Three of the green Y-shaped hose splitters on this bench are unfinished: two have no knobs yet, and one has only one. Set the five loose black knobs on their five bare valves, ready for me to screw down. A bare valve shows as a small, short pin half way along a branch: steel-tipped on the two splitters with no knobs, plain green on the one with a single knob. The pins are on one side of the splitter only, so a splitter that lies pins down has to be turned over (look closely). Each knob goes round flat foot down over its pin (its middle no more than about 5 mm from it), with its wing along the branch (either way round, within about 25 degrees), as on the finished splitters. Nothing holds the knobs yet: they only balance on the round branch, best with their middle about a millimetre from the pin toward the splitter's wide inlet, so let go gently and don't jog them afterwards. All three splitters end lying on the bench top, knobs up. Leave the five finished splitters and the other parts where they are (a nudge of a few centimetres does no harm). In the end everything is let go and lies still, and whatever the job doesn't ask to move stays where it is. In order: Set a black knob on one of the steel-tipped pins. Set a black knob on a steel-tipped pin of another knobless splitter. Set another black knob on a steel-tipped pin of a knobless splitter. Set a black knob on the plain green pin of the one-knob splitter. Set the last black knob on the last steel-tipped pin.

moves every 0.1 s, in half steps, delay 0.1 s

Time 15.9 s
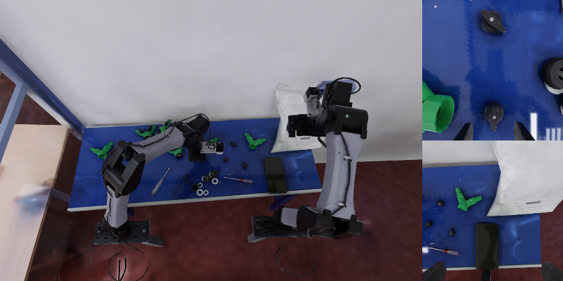C562 R579662347499589546600501501092 L495728348531595501496502400040

L500542496494506501500
L500538496494506501500
L500536496492506501500
L499534494492504501500
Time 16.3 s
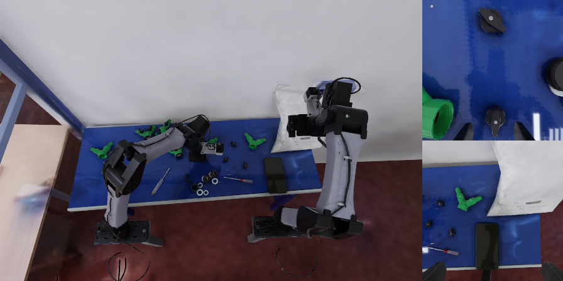C562 R579662347499589546600501501092 L495730348531595501494503400040

L499534494492504501500
L499530494492504499500
L499530494492504501500
L499530494492504501495
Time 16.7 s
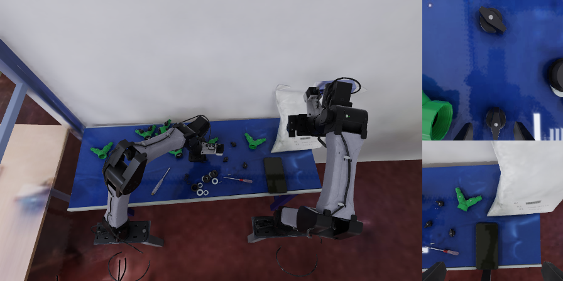C562 R579662347499589546600501501092 L495731348531595501494503400040

L499528494492504501495
L498524496494504499494
L500510496496504498494
L502502498498502498494
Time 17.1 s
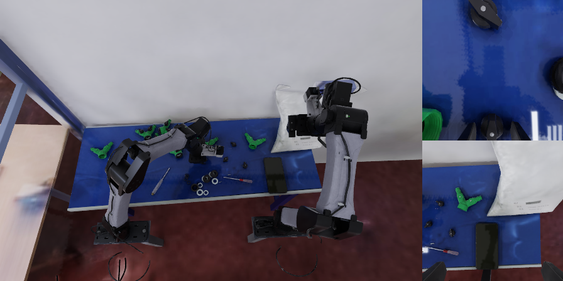C562 R579662347499589546600501501092 L495734347530595498493500400033

L502500498498500500494
L500500500498500500494
L498500500500500500494
L498500502500500500494
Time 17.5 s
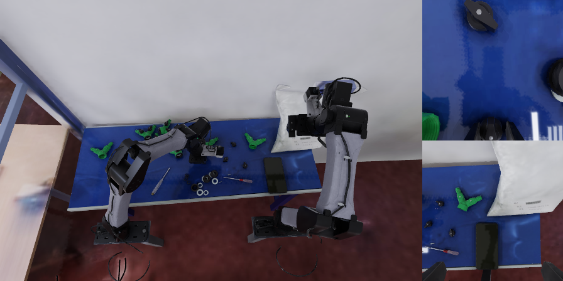C562 R579662347499589546600501501092 L495734347531595497491500400025

L498500502500500500494
L498498502500498500494
L498498502500498500494
L498498502500498500495
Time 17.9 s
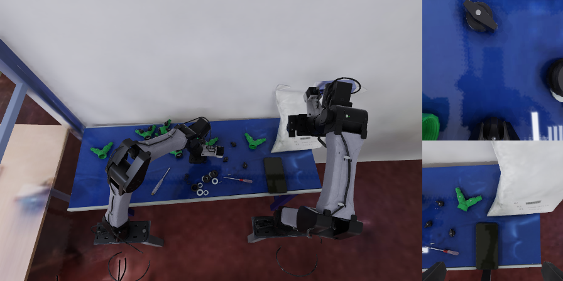C562 R579662347499589546600501501092 L495734347531595497491500400020

L498500502500498500495
L498500502500498500507
hold
L500468500
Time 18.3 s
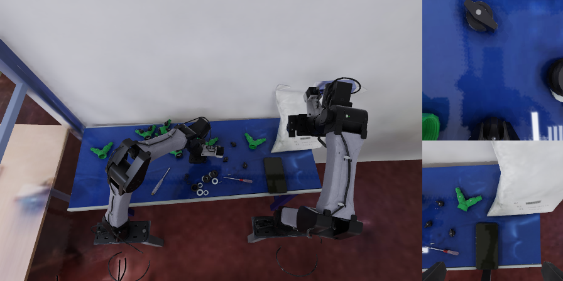C562 R579662347499589546600501501092 L495734347531595497491500400020

L500436500500496502500
L496388504500484502500
L491346505502474502500
L445356507502464504500
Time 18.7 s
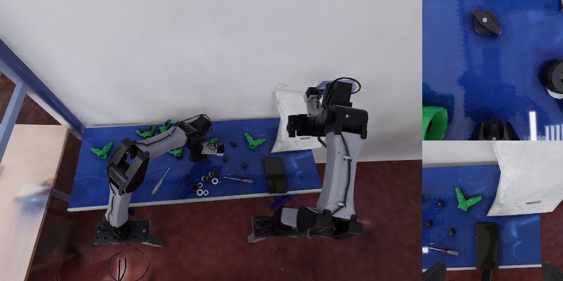C562 R579662347499589546600501501092 L496729347531595497494498400020

L399382510501456506500
L350430513497452510500
L324468515495452514500
L320488512494454516500
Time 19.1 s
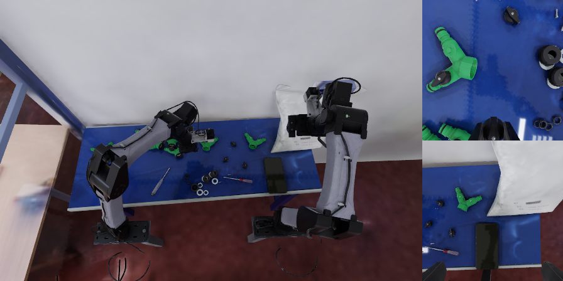C562 R579662347499589546600501501092 L482713351532595503515499401020

L328488513497458514500
L334482514501460510500
L336478514503462510500
L334480512501462512500
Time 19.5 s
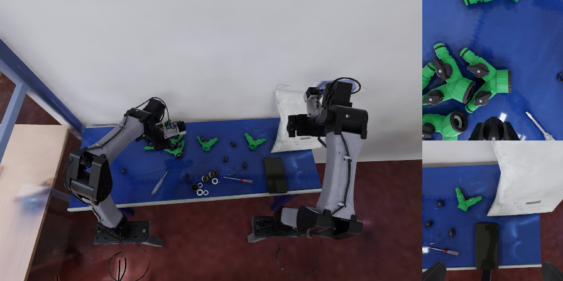C562 R579662347499589546600501501092 L454714355527596507541495409020

L336480512501462512500
L336484508499462512500
L337486504497462514500
L337484502497462514500
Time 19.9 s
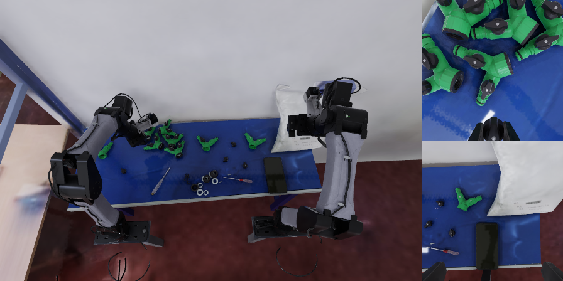C562 R579662347499589546600501501092 L427713360523596513563496422020

L341482506497462514500
L340482516497462514500
L339490520495460514500
L366516509491464511500
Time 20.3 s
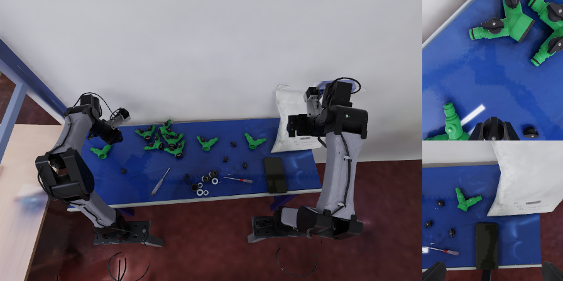C562 R579662347499589546600501501092 L400712363516597518580498440020

L394538499491468511500
L436552494491480509500
L460560498495486510500
L478544498497492508500
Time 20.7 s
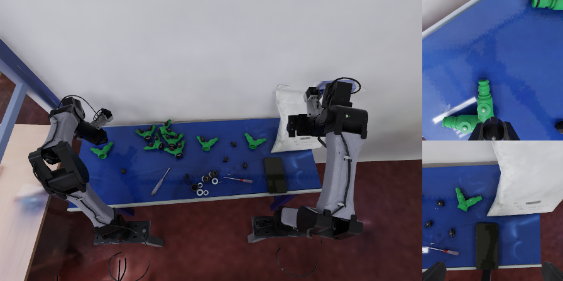C562 R579662347499589546600501501092 L385718363512598516589497454020

L484526498499494508500
L485508505501496508500
L486502503501496508500
L488502499499496508500
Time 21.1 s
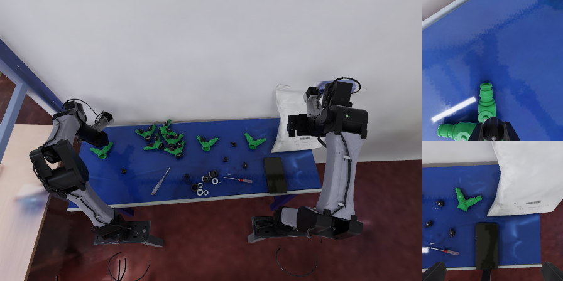C562 R579662347499589546600501501092 L384722363511598516589497455020

L490502497497496508500
L490502495497498506500
L494500497
hold
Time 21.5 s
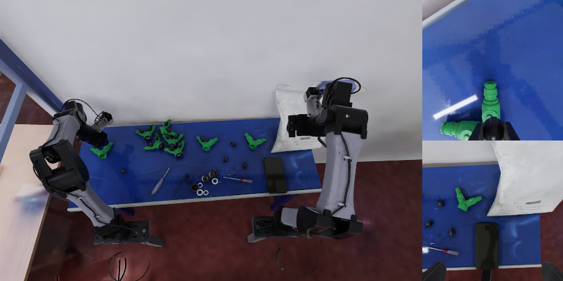C562 R579662347499589546600501501092 L383722363509598516590499456020

hold
hold
hold
L497506494500498500500
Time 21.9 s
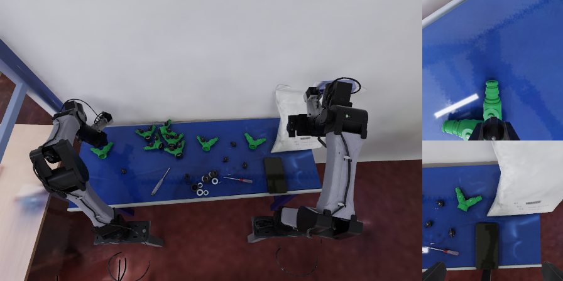C562 R579662347499589546600501501092 L383722363508598516590500456020

L491514489500496500500
L487516489
L488512495
L492508503
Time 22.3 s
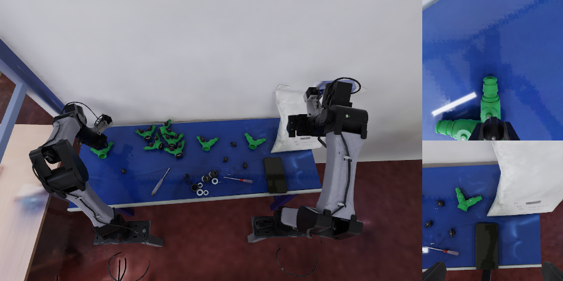C562 R579662347499589546600501501092 L382725361508599514590499457020

L498510504
L498510504
L498508504
L498508504
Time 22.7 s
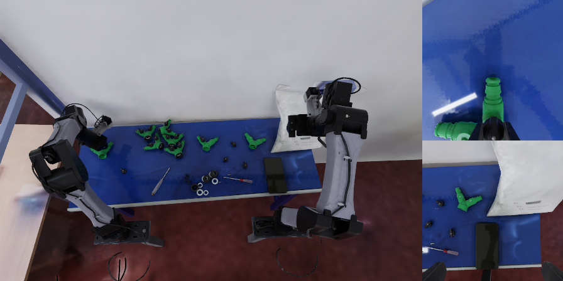C562 R579662347499589546600501501092 L381727361508599515591500458020

L498508504
L500508502
L500510500
L500510500
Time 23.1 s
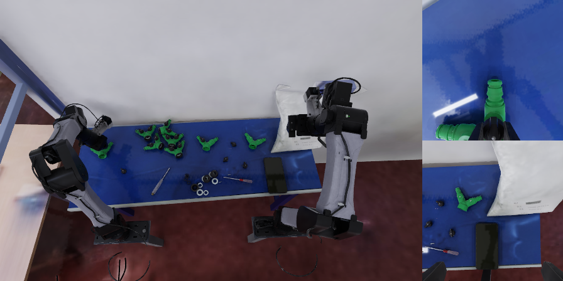C562 R579662347499589546600501501092 L381727362507598516591500458020

L500510500
L500508500
L500508500
L500508500
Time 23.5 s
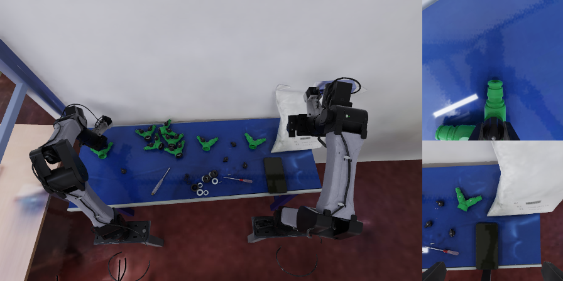C562 R579662347499589546600501501092 L381727362507598516591501458020

L500508500
L500508500
L500504500
hold
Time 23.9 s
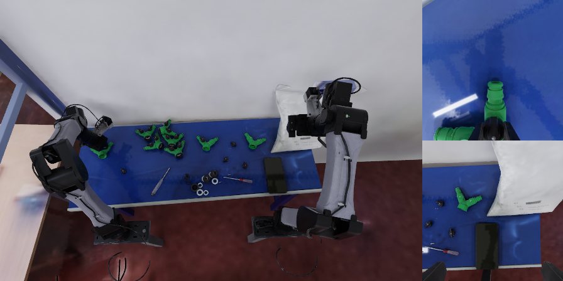C562 R579662347499589546600501501092 L381728362507598516591500458020

hold
hold
L500500500500498500522
L500500500500498500522
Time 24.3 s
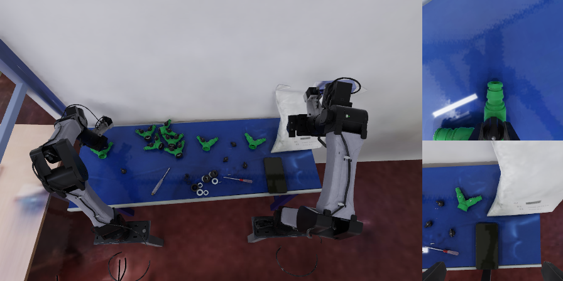C562 R579662347499589546600501501092 L381728362507598516591500458024

L500500500500500500513
hold
hold
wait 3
R464534515496482498481 L502484502
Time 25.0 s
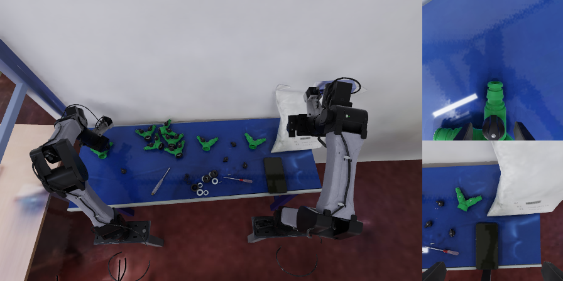C562 R579662347499589546600501501092 L381728362507598516591500458041

R431570531494464497481 L503468506
R403600545492450495471 L501438508500496500500
R398602554497444494481 L501410508
R399594564501444494475 L520402486504468500500
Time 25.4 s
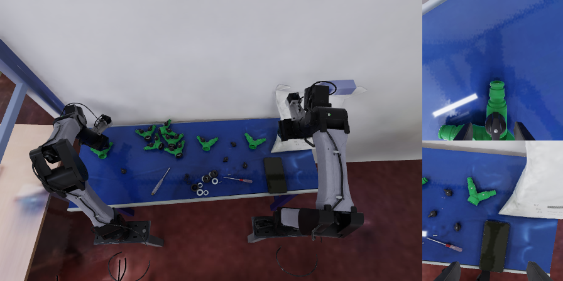C562 R568674349492592538598501519060 L381725363507598517591501458041

R399596570503444494484 L539408456506442501500
R395600570502448496491 L562428424508418501500
R393602566502450498500 L579446411510406501500
R391602565502452500500 L586466406514398503500
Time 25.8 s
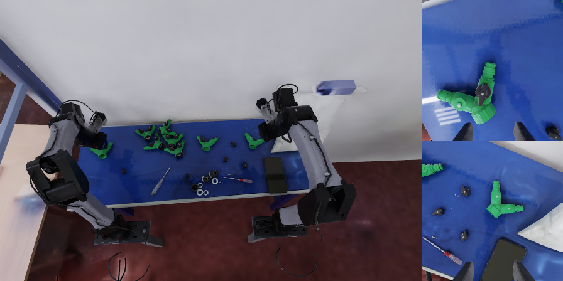C562 R552691358485594531589499545039 L386715355502598519599501484041

R389602563502454500500 L583476410518392506500
R400604554502456500500 L568490422521392508500
R411606545500456500500 L555502437523394508500
R441608530500460502500 L523536466521402508500
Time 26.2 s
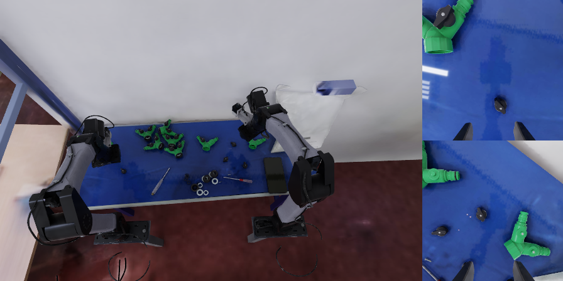C562 R537708366480595524577499564039 L402715338491598519596503529041

R464608517500462502500 L503560490521412508500
R479596506500470502500 L489562509519436508500
R483582504502478504500 L490556521520456506500
R487552507504486504500 L491526529520476506500
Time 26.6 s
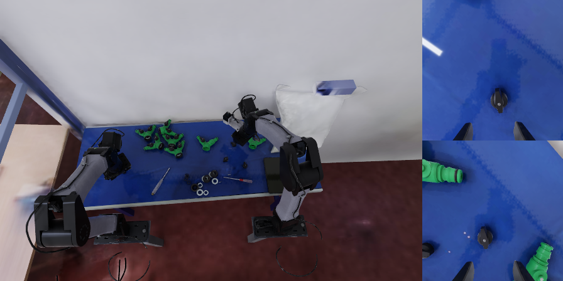C562 R532724368478596519566500575039 L405727331482597516578505562041

R489528505502490504500 L493504529518488506500
R490514503502492504500 L495488528515494508500
R492512499500494504500 L496488520511498507500
R492512495498496504500 L497490514509498507500
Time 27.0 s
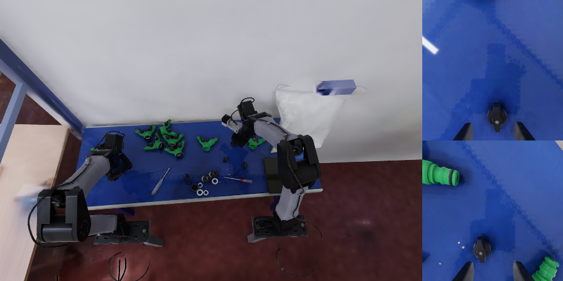C562 R531728370477595521563498577039 L405730333480596519573502569041

R495514491496496504500 L497490510507500507500
R495514489494496501500 L499492508506500505500
R497512492 L498492504
R499508494 L498494502
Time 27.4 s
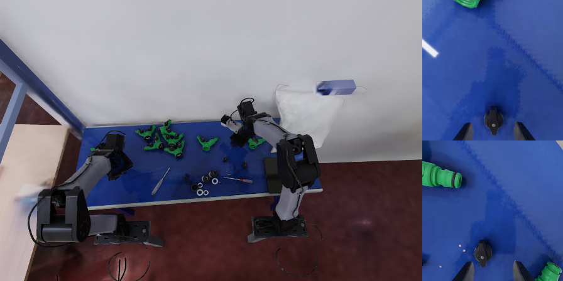C562 R531729369476595520562499578039 L404729335478595521572502569041

R500502496 L500494502
L500494502
L502496500
hold
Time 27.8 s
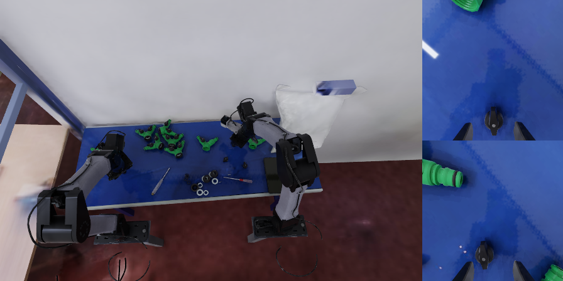C562 R530729369475595519562500579039 L404729335477595522572502569041

hold
hold
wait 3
R499510492500490500500 L503512494498494500500
R493524487500478500500 L507524491498490500500
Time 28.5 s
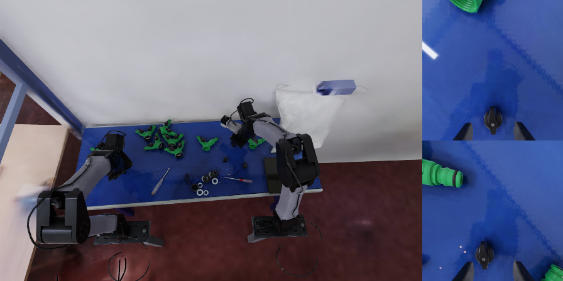C562 R530729369475595519561500579039 L404729335477595522572501569041

R494530483500480500500 L507528491500490500500
R491530487500486502500 L505528494500492500500
R490522497504492502500 L500524500
R489514509506496503500 L498520504
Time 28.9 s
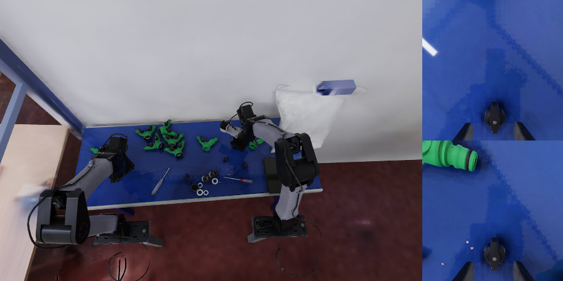C562 R531733365475596514555502583039 L406732333477595521570501572041

R489510511506498503500 L498518504
R489508511506498503500 L498516504
R489508509506498503500 L498514502
R491508507506498503500 L498514502
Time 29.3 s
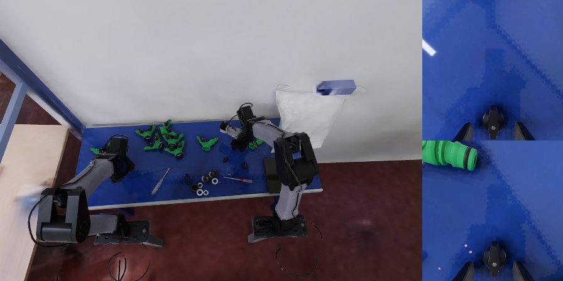C562 R531735366475596515555502584039 L406733333477595522569500572041

R491506507 L498514500
R491504507 L498512500
R491502507504498502495 L498512498496500502495
R491504507504498502495 L498510500496500502495
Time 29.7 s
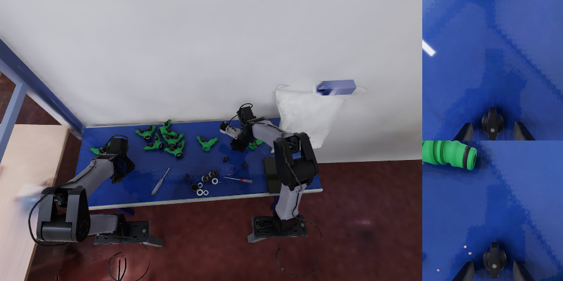C562 R531735366474595515555501584038 L406734334477595522569500572040

R491502505504498502494 L498510500496500502494
R494502503502498502494 L498508500498500502494
R496502500500498500494 L498502502500500502494
R498502500500498500494 L498502500500500502494
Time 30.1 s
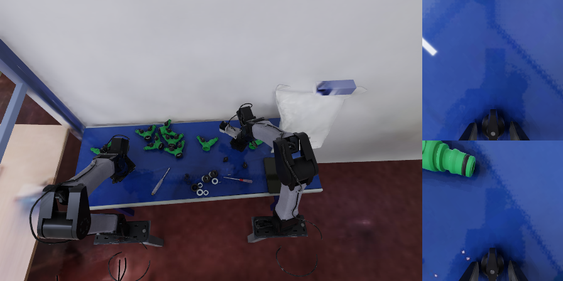C562 R530735367473595517554500584029 L406735333476595521569501572032

R498502498500500500494 L498502498498500500494
R498502498498500500494 L500502498498500500494
R500502498498500500494 L500502496498500500494
R502502498498500498494 L500502496498500500494
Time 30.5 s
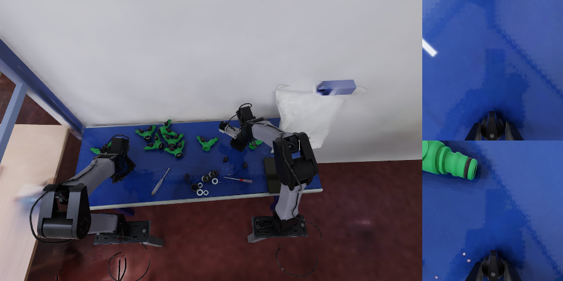C562 R529735367473595517554500584021 L406735334476595522569501572024

R502502498498500498494 L498502496498500500494
R502502498498500498495 L498502496498500500494
R502502498498500498495 L498502496498500500494
R502502498498500498507 L498500496498500500495
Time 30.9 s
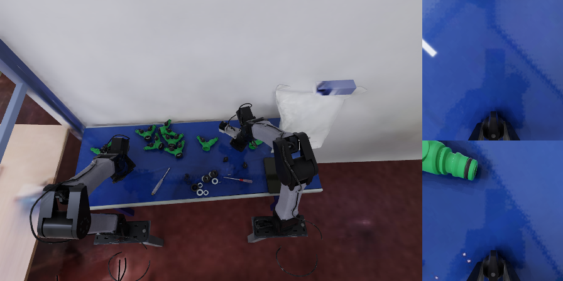C562 R529735367473595517554500584020 L406735334476595522569501572020

L500500496498500500507
hold
hold
R502468498498502498500 L500470498
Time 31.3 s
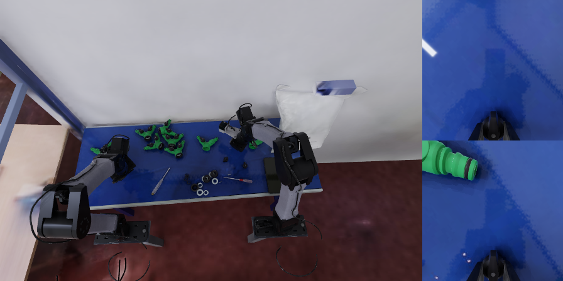C562 R529735367473595517554500584020 L406735334476595522569501572020

R502434498498504498500 L500440498
R504382502498514498500 L498392502498494498500
R507338509500526496500 L495350514502490496500
R554350527497554492500 L469364531501486494500
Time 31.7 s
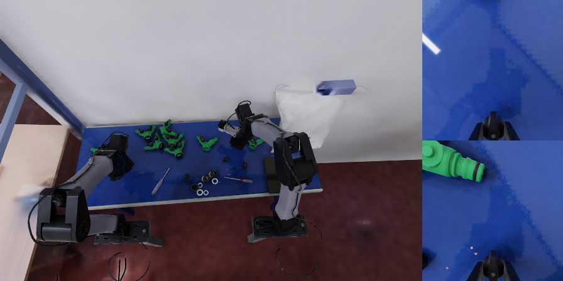C562 R528730367474596514555503584020 L406727335476595520569502573020

R601382536493578487500 L440402532495482491500
R622456528485586484500 L411456543487480489500
R629506521482588482500 L403486565485484486500
R589540511485566486500 L399492584490486483500
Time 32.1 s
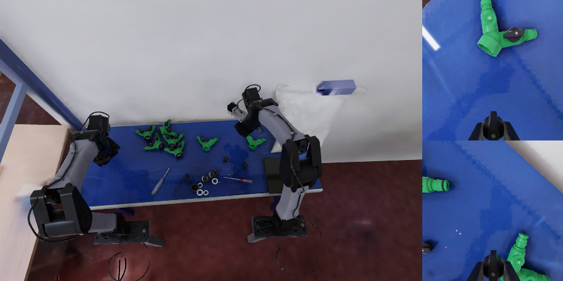C562 R538716373482597518577502564020 L393712343475595516558502582020

R556554508491544489500 L398488598496486483500
R533532507499528494500 L418506578498490484500
R523512508504518496500 L440528554499492486500
R519494516508514497500 L472548519497496488500
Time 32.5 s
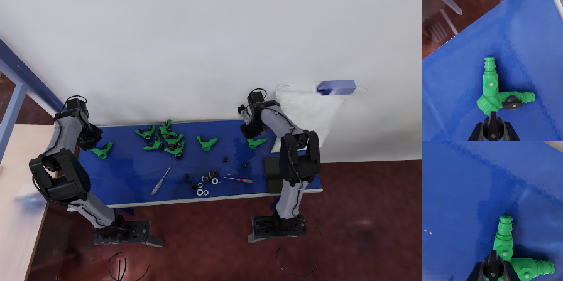C562 R545724372490599512588503548020 L375715357478597508548504588020

R517490516510510497500 L487552511501500490500
R517490514508510497500 L494528518509502493500
R515490512508510497500 L498514516509502495500
R515488510506508499500 L500502518511502495500
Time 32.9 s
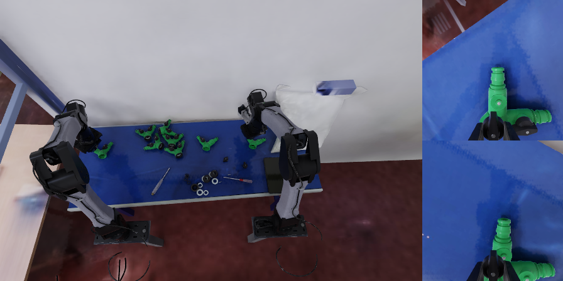C562 R546725373491599513588502547020 L373722356481598503546506589020

R511488507506506499500 L500500516508502497500
R510486505504504500500 L501500514508502497500
R504486502 L501500512506502497500
R500486502 L501500510506502497500
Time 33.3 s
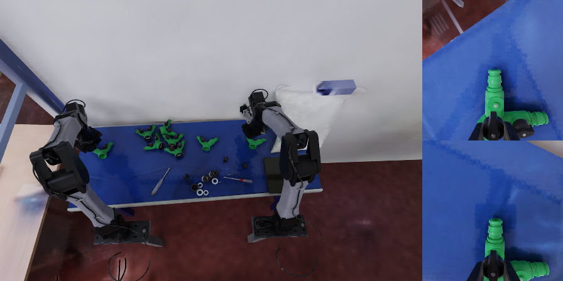C562 R547725374492599514590501544020 L373722357481598505546504589020

R498486502 L501500508
R498488502 L502500504
R498492500
hold
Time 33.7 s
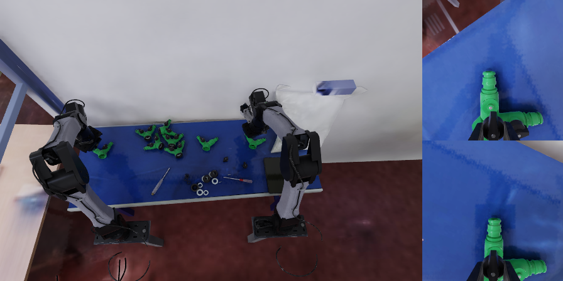C562 R547724374492598516590501543020 L373722358483598507547502588020

hold
hold
R503504494 L494506497
R507510489 L490512497500498500500
R507510489 L492512497
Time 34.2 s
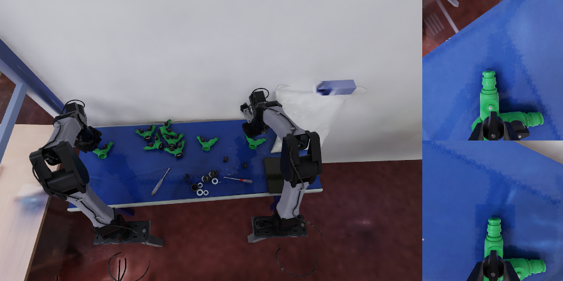C562 R548724374492598516590501543020 L373723358483598507547502588020

R507516493 L494514499
R504518500 L500518502
R502516502 L500516502
R502516502 L500514502
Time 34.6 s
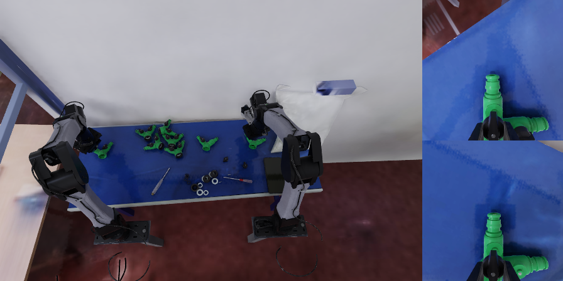C562 R548725372492599515590501543020 L372724357483598508546501589020

R500518504 L500516502
R500520502 L500516500
R502520502 L500516500
R502520500 L500514500
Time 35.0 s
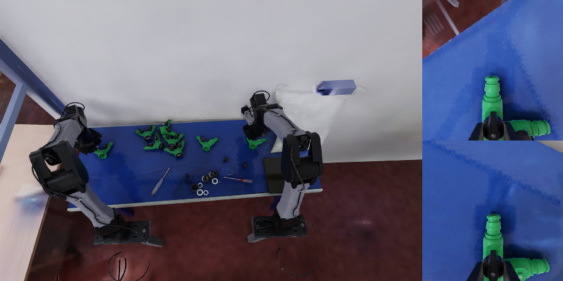C562 R548726373492598516590501543020 L372726358483598508546501589020

R502520500 L500512500
R502520500 L500512500
R502518500 L500512500
R502518500 L500512500
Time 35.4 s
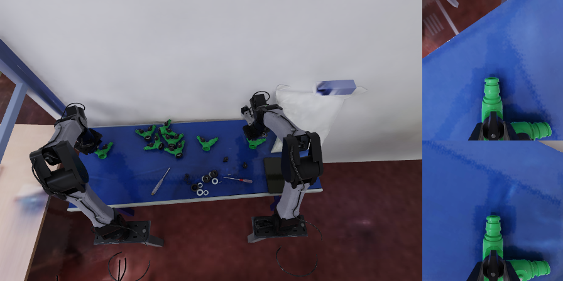C562 R548726373492598516590501543020 L372726358483598508546501589020

R500520498 L500512500
R502520498 L500510500
R500518498 L502510498
R500514500 L502510498
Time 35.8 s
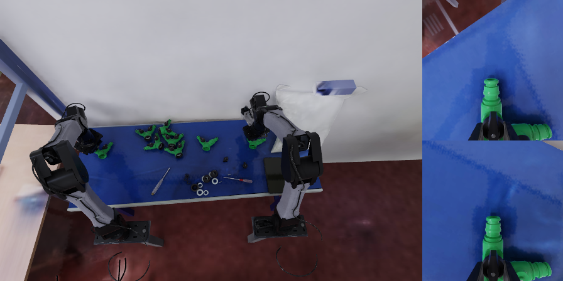C562 R548727373492598516590500543020 L372727358483598508546501589020

R500512500 L502508498
R500512498 L500506500
R500512496
R500510496
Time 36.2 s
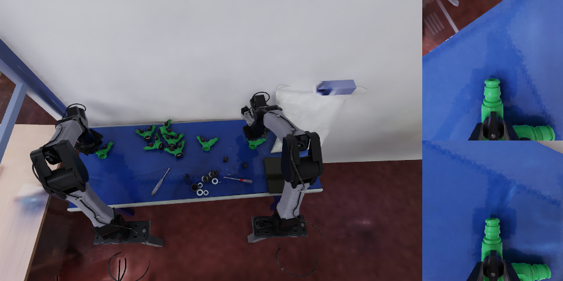C562 R548727373492598517590500543020 L372728358483598507546502589020

R500506496
hold
hold
hold
